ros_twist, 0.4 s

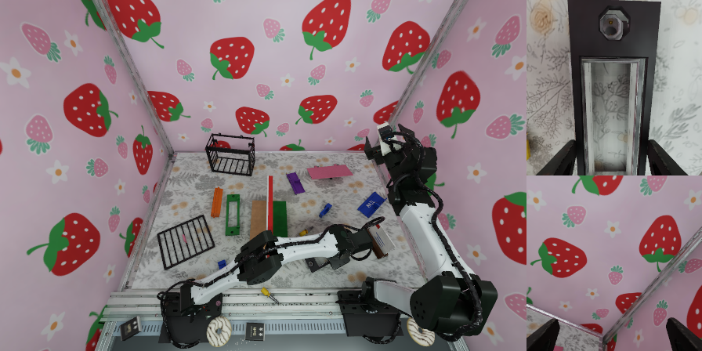R 419 -334 423, 100 1 10, -5 -82 57, 92. L 161 -203 48, 24 -16 -96, -89 -42 -16, 60. Camera -117 65 878, 62 -1 -78, -1 -100 0

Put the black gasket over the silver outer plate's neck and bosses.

right_twist: {linear: {x: 0.000, y: 0.000, z: 0.000}, angular: {x: 0.00, y: 0.00, z: 0.00}}
right_gripper: {position: 0.092}
left_twist: {linear: {x: 0.002, y: 0.002, z: -0.012}, angular: {x: 0.00, y: 0.00, z: 0.00}}
left_gripper: {position: 0.019}
